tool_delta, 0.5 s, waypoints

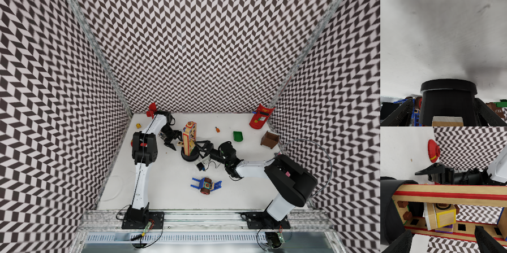R 36 661 379, -83 19 52, -16 -98 9, 79. L -88 750 449, 47 84 -29, 50 2 87, 76. Camera 797, -1 78 63, 100 1 0

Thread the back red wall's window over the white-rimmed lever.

R500500500500500500501 L506504458465535512501
